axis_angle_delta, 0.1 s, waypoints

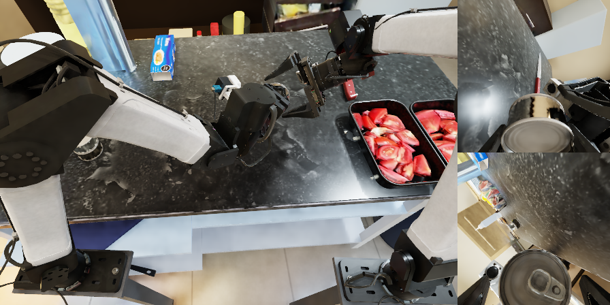R 367 -99 138, -2 84 -54, -49 -48 -73, 95. L 353 -85 139, 85 -44 -28, 7 -44 90, 64. Camera -80 -1 562, 56 3 -83, 3 -100 -1

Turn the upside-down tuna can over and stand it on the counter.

right position: 0.0 -0.1 0.0; rotation: 0.50 -0.86 -0.07 0.8; gripper: 5.3
left position: 0.1 0.1 0.1; rotation: -0.55 -0.29 0.78 0.4; gripper: 2.3
